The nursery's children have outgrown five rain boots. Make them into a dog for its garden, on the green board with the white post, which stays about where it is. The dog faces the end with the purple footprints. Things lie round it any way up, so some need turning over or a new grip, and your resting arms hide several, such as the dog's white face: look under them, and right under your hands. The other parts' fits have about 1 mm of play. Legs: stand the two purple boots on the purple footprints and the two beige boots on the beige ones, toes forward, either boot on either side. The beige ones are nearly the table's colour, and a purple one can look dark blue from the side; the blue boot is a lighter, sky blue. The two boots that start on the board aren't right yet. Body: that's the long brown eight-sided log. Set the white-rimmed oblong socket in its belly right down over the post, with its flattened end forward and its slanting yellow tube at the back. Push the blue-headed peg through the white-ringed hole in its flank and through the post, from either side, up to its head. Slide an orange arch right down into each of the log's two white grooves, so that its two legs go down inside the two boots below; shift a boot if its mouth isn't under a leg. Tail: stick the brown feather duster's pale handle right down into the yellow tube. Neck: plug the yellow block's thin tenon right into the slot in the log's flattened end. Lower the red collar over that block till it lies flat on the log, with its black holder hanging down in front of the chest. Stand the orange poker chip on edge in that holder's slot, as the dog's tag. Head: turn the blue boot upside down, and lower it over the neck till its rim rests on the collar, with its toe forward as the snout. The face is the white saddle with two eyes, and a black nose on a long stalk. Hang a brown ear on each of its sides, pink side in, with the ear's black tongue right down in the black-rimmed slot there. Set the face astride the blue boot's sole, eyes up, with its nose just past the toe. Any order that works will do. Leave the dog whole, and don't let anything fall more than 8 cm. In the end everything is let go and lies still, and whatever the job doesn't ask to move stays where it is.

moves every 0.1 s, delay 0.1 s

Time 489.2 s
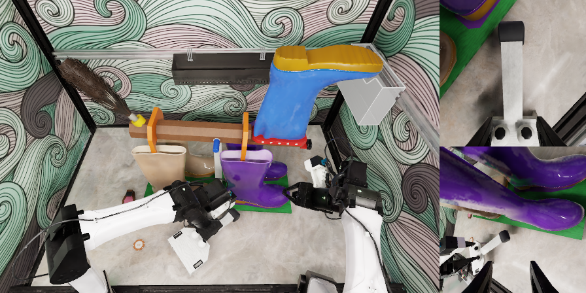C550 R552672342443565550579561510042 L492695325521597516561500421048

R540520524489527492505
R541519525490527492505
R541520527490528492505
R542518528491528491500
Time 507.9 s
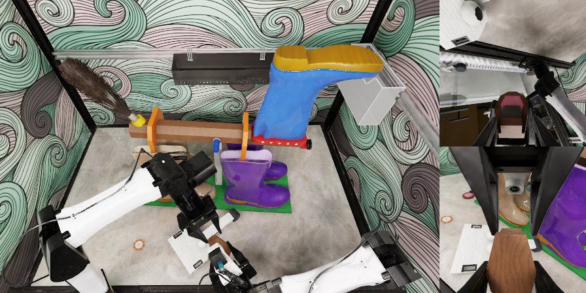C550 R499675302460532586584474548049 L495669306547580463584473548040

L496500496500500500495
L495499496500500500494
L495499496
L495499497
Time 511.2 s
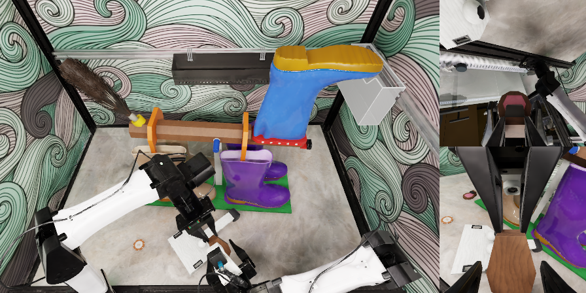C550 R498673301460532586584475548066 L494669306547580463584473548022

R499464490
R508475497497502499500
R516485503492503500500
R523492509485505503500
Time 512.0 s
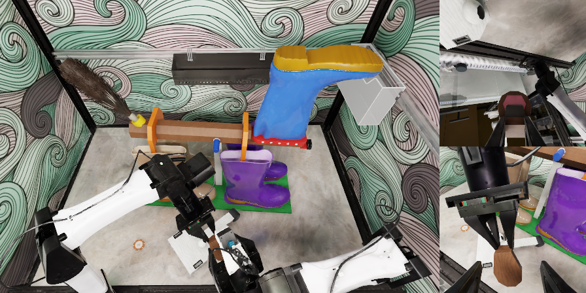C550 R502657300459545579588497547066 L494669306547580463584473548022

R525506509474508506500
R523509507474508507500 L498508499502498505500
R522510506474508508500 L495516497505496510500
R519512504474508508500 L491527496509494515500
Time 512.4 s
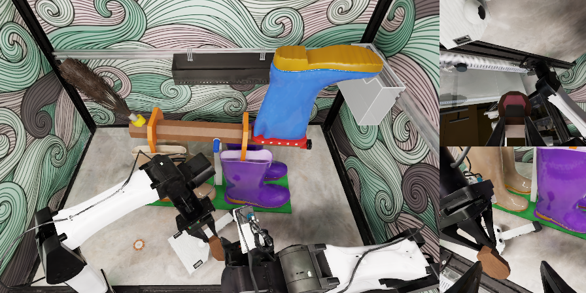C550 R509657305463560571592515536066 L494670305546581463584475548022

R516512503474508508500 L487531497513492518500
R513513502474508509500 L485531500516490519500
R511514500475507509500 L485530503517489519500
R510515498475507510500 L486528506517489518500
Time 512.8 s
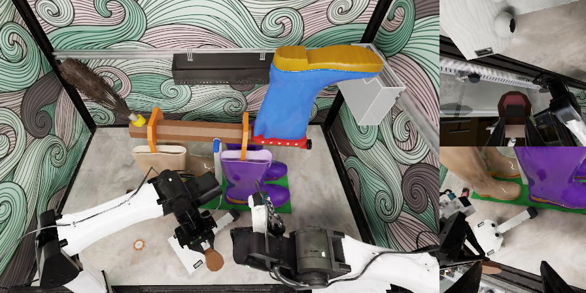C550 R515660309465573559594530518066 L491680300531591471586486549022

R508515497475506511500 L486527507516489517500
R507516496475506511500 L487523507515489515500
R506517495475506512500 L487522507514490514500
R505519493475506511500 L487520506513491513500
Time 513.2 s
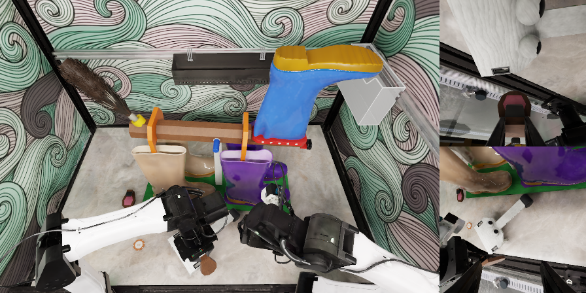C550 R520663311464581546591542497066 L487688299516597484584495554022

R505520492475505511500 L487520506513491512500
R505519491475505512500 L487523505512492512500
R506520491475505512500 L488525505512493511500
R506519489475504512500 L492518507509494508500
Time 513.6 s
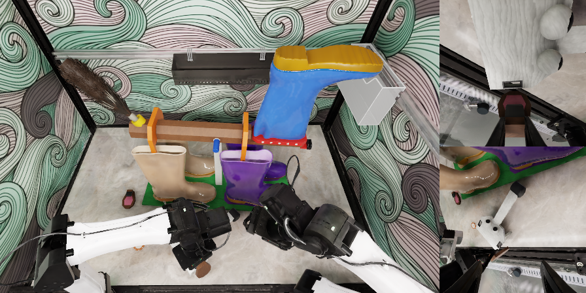C550 R524667312459586532583549474066 L483695297506600493581499558022

R506518489475504512500 L495511508507496505500
R505518488475504513500 L498505508505497503500
R505518488475504513500 L497505507504498503500
R505519488475504514500 L497505506503498503500
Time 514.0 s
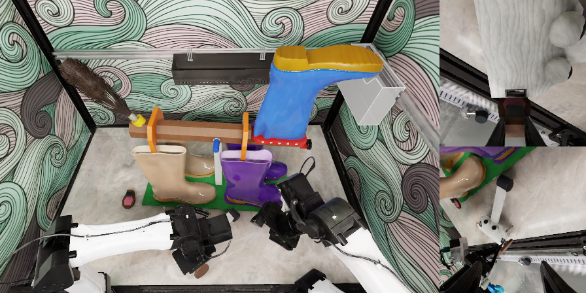C550 R528671313453586519572550453066 L483697297503600498580499560022

R505517488476504514500 L496505506503499504500
R502512487483501512500 L497504504502499503500
R500509487485500511500 L497503503502499503500
R500508487487500511500 L498501501
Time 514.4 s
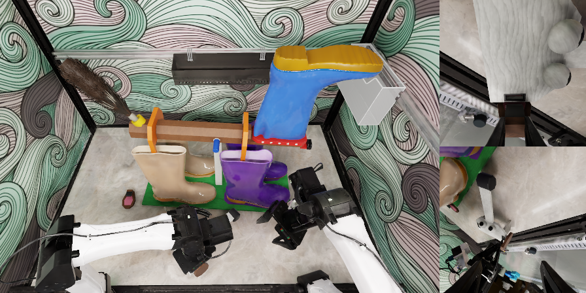C550 R531676313446584506563544436066 L482698299501600500579499561022

R502509489486502511500
R502509489487502509500
R501506489489501509500
R501506489489502510500
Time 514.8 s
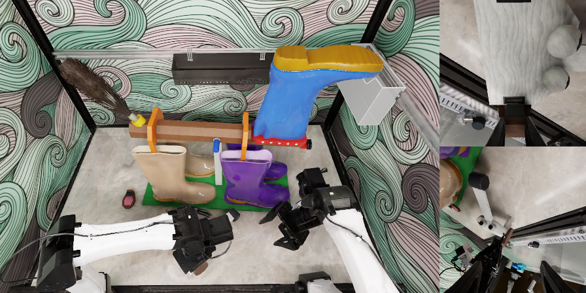C550 R533678313441581501556542429066 L482698299500600501578499562022

R501507489488502510500
R500506489489502509500
R497503489492500508500
R496501489495499506500
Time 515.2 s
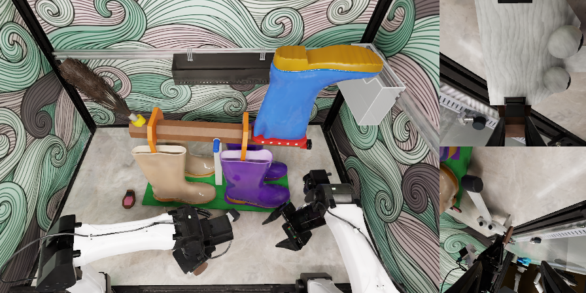C550 R535680313437578497551538423066 L482698299500600501578499562022

R495500490496499506500
R495500491496499505500
R496501491496499505500
R496501491496499505500
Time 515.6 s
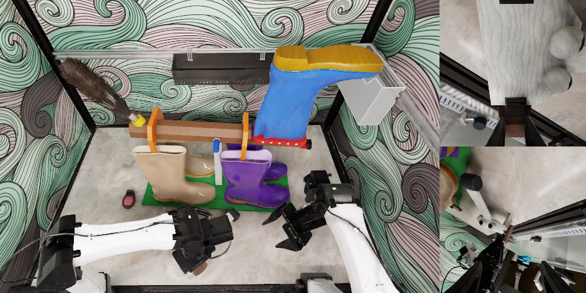C550 R535680312436577496551539423066 L482698299500600501578500562022

R497500492496500504500
R497499495498500503500
R498499498
hold
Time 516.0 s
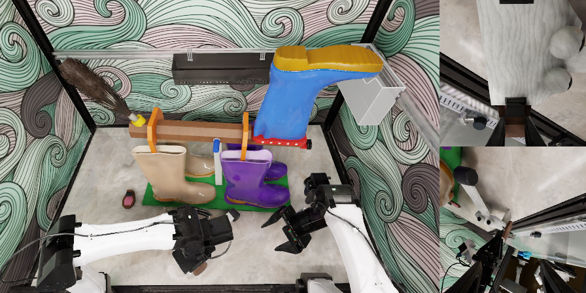C550 R534680310434574494550538422066 L482698299500600501578500562022

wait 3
L501502500
L501505500
L501505500
L501505500
L501505500
L501506500
L501506500
L501507500
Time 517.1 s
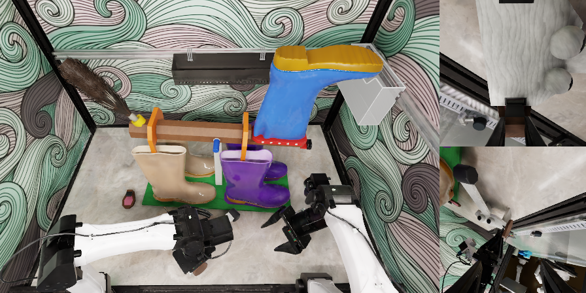C550 R534680310433574493550538422066 L482699299499600501578500562022

L501507500
L501507500
L501506500
L501506500
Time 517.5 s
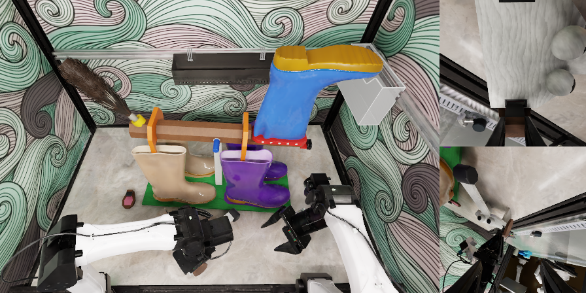C550 R534680310433574493550538422066 L482700299499600501578500562022

L501507500
L501508500
L501506500
L501504500
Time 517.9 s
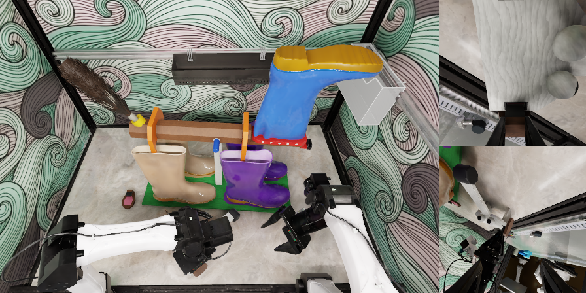C550 R534680310433574493550538422066 L482701299499600501578500562022

L501503500
L501503500
L501503500
L500502500
hold
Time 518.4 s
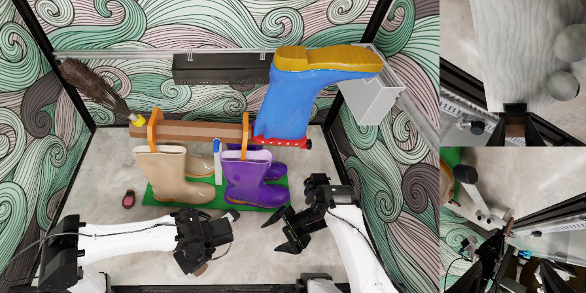C550 R534680310433574493550538422066 L482702299500600501578500562022

hold
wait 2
L499502500
L499504499
L500505499
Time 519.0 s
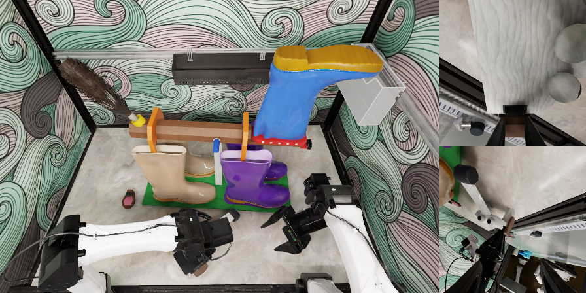C550 R534680310433574494550538422066 L482702299500600501578500562022

L502505500
L501505501
L500506502
L500507501
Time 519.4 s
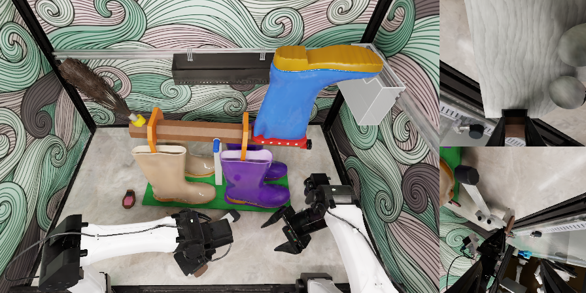C550 R534680310433574494550538422066 L482704299500600501578500562022

L501506500
L501504500
L501502500
L501502500
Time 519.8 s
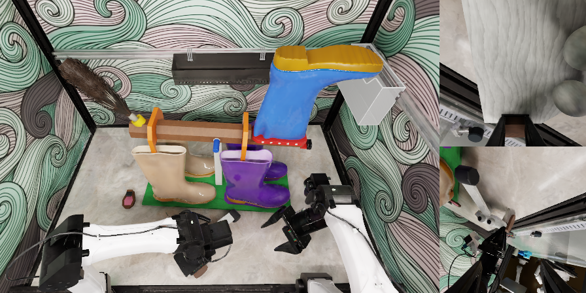C550 R534680310433574494550538422066 L482705299500600501578500562022

L501502500
L501502500
L501502500
L501502500
L501502501
L501502501
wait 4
L500501501501500500514
L500502501501500500512
L500500501500500501507
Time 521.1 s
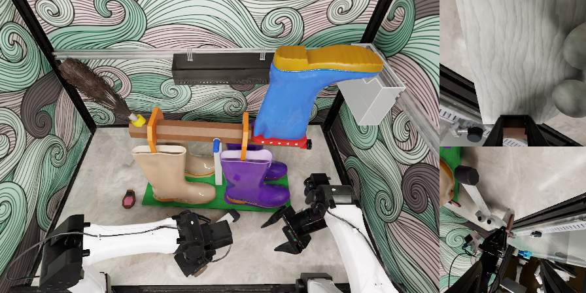C550 R534680310433574494550538422066 L482706299500600500579500562029

hold
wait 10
L501484501
L500469501
L500455501
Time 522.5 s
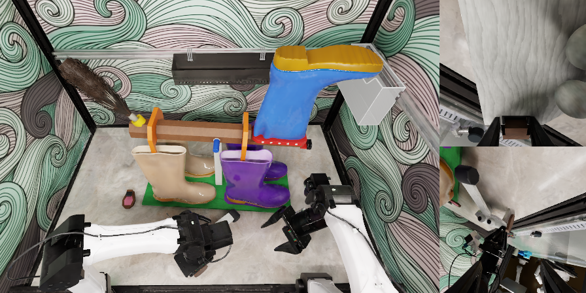C550 R534680310433574494550538422066 L482705299500600500579500562033

L497444500
L480458507501502502500
L463473514501505503500
L459485516501505504500
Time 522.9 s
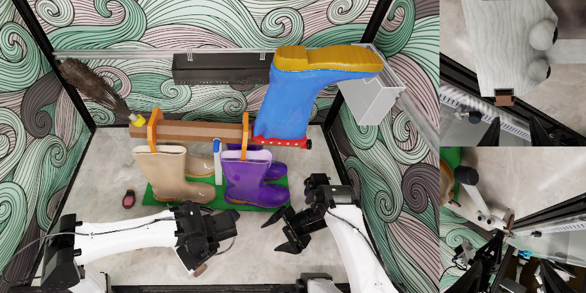C550 R534680310433574494550538422066 L484695301502600501579498561033

L456488518502507503507
L458491518503509501507
L455493521503510501500
L467491517504509499500
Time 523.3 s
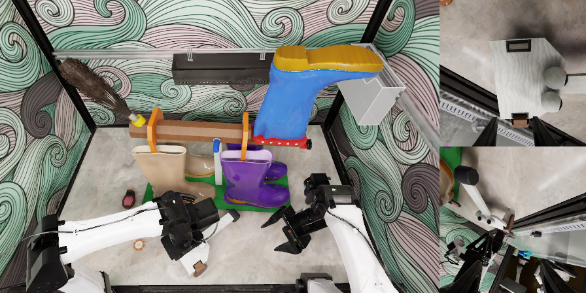C550 R534680310433574494550538422066 L471695307498600501582501558039

L470492518505510499505
L469494519505511498505
L462496523505511499500
L471493518505510498500
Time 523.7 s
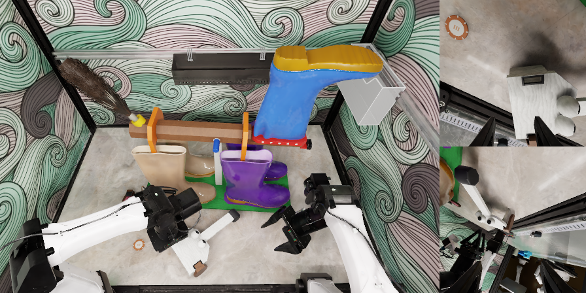C550 R534680310433574494550538422066 L460697313498600503585500552043

L472494517506511498500
L470496518506512498500
L463498522507511499500
L473495517506510499500
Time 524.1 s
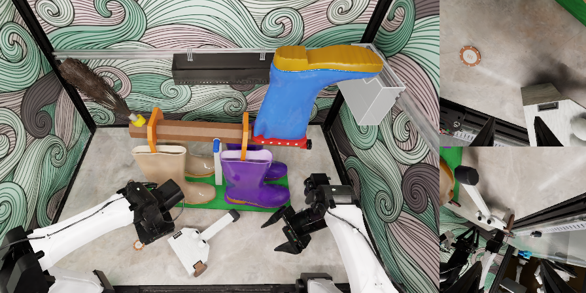C550 R534680310433574494550538422066 L450699319498600505589499546043

L475495517507512499508
L472496520507512499508
L465498522508511499500
L464497524508513500505
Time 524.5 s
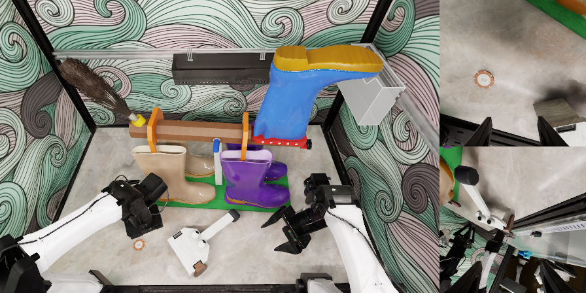C550 R534680310433574494550538422066 L440701325499600508592498540051

L466497526509515500505
L469497526509515500500
L471497529510516500505
L473497532510517500505
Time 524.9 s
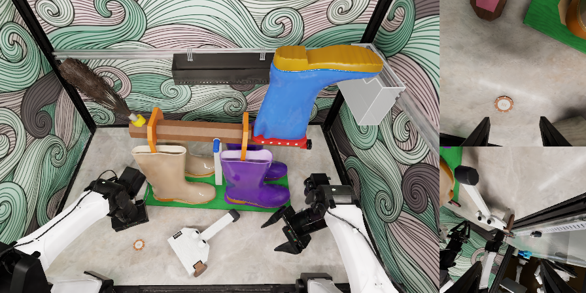C550 R534680310433574494550538422066 L427704331498599512595498532056

L473497535510517500500
L476500539509516501505
L480500540509516501505
L484498540509515500500
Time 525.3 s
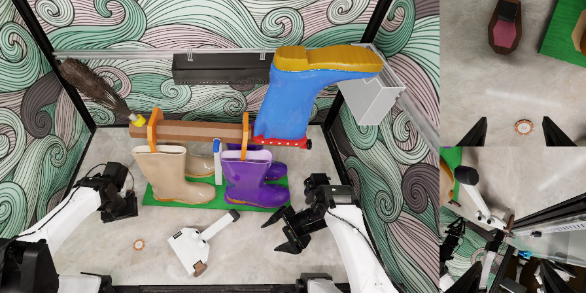C550 R534680310433574494550538422066 L417707340498599516598499521062

L488492539510513500500
L491488539511511500500
L495487536510509500500
L496487531509507499500
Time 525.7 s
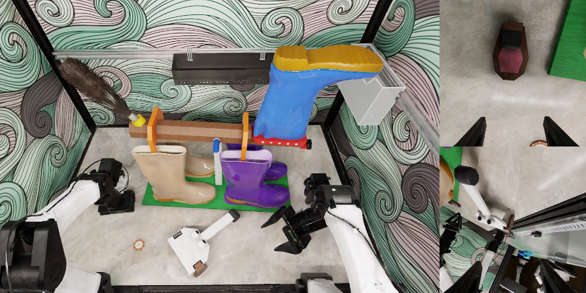C550 R534680310433574494550538422066 L412711347498598518599500510063

L496487527508505499500
L497486524508504499500
L497485523508503499500
L498485523508503499500
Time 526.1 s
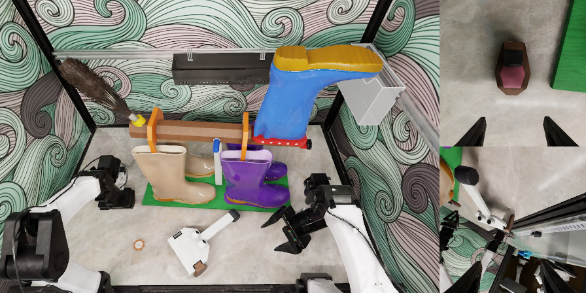C550 R534680310433574494550538422066 L410712352498598519600501505063

L497485522507503499500
L498486522507502499500
L499485519507502498500
L500484516507501498500
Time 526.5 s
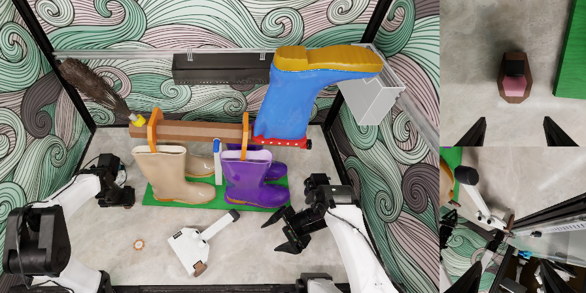C550 R534680310433574494550538422066 L409713354498598520600501503063

L500483514507500498500
L500483514506500498500
L500483513506500498500
L500483513506500498500
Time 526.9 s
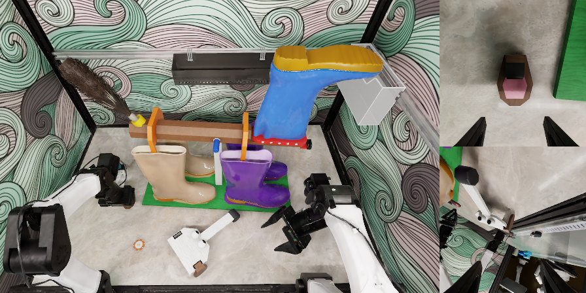C550 R534680310433574494550538422066 L409713355499598521600501502063

L501486510505500499500
L501491505503500499500
L501494502
L501495501
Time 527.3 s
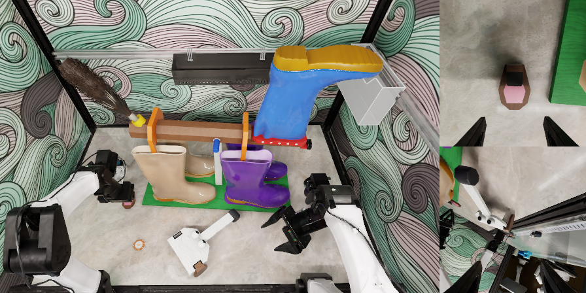C550 R534680310433574494550538422066 L409710358500597524600500502063

L500495501
L500497500
hold
hold
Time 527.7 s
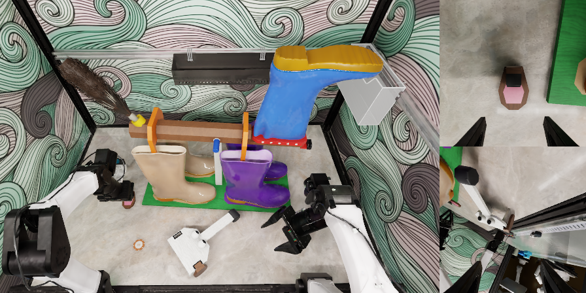C550 R534680310433574494550538422066 L409709359500597526600499502063

L500501498
L500501498
hold
hold
hold
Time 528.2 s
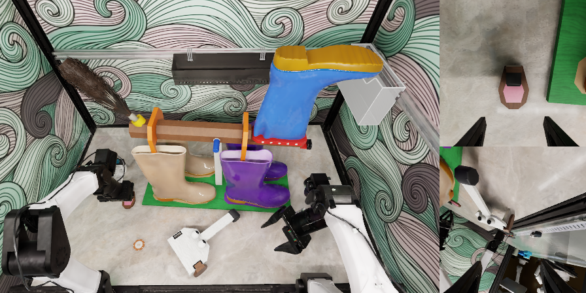C550 R534680310433574494550538422066 L409709358500597526600499502063

hold
L499514503
L499527507501500500500
L499534509
L499539508
L499532509
L499527510
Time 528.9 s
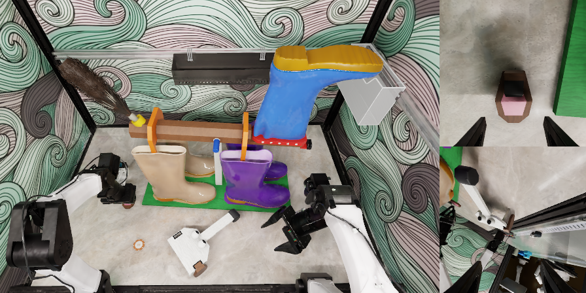C550 R534680310433574494550538422066 L409716360500597526600499502063

L499521507
L500518504
L500515501
L500515500
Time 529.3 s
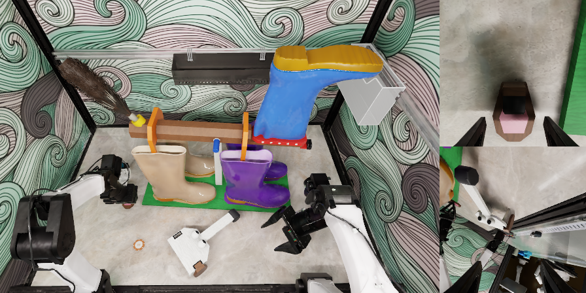C550 R534680310433574494550538422066 L409720362500596528600499502063

L500514498498500500495
L500514497498500500495
L500513496
L500513496
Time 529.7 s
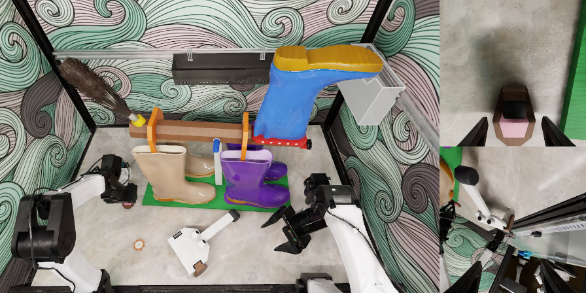C550 R534680310433574494550538422066 L409720363500596529600499502059

L500513496
L500510497
L500506498499500500495
L499502500500500500495
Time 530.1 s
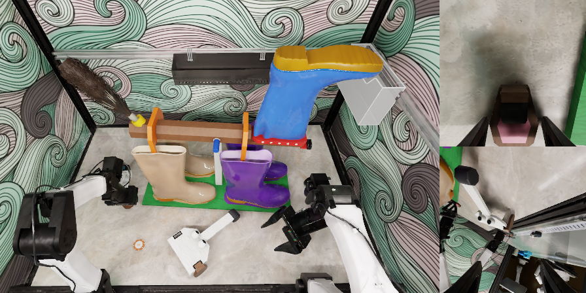C550 R534680310433574494550538422066 L409723362500596527600499502058

L499500500500500500490
L499500500500500500492
L500500499500500500495
L500500499
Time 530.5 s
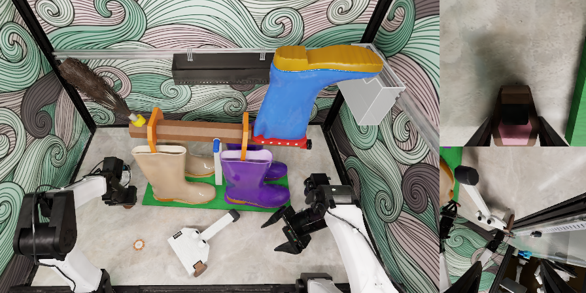C550 R534680310433574494550538422066 L409723362500596527600499502050

hold
hold
L500500499500500500495
L500500499500500500505
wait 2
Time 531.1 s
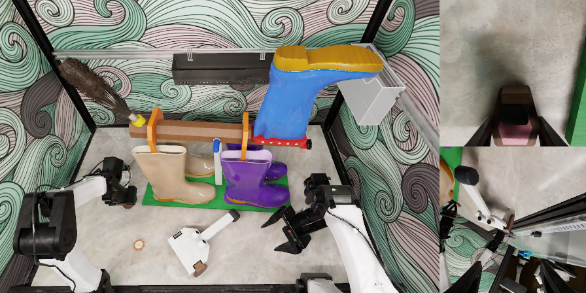C550 R534680310433574494550538422066 L409723362500596527600499502050

hold
L500488499
L500475499
L500463499
L499452503
L499460505
L500474502
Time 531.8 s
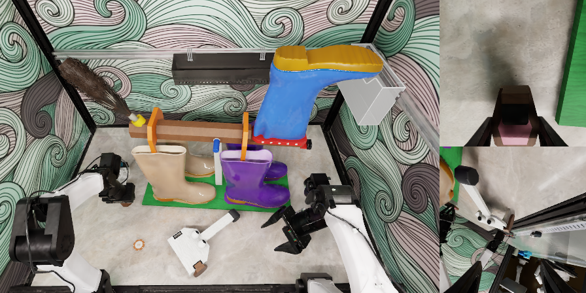C550 R534680310433574494550538422066 L409716362500596527600499502049

L500487498
L500490500
L500489503
L500488505
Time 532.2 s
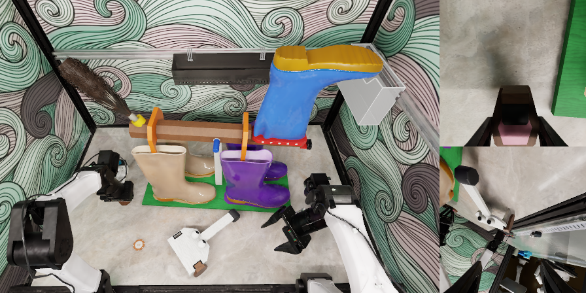C550 R534680310433574494550538422066 L409714361500597525600499503049

L500489506
L500491505
L500495503
L501498501
